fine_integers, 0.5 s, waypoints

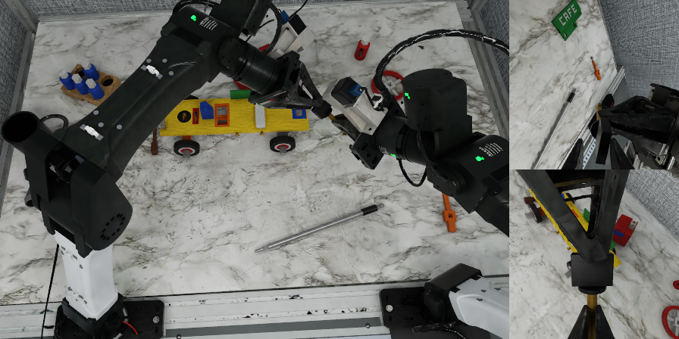R 291 -126 215, 58 54 -60, 77 -60 21, 7. L 319 -78 239, -18 -80 -57, -32 -50 81, 24. Camera -24 27 790, 38 -1 -93, -5 -100 -1
29071,-12578,21461,-23082,-12748,-12701,728,31913,-7755,23883,21271,-4565,-46,2355

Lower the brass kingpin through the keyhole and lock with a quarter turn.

29055,-12575,21417,-23111,-12744,-12704,0,31397,-8938,23592,21406,-4459,258,2418
